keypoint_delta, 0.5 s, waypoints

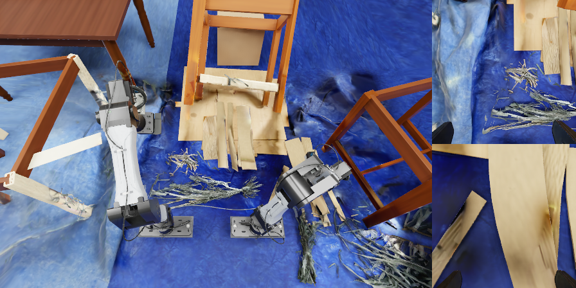R 394 990 388, 0 89 46, 100 -3 7, 88. L -246 681 457, -1 88 47, 100 0 1, 92. Camera 1079, 0 87 49, 100 0 0

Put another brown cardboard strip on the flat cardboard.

R536545479493496506499484530 L500500500500499500500499500
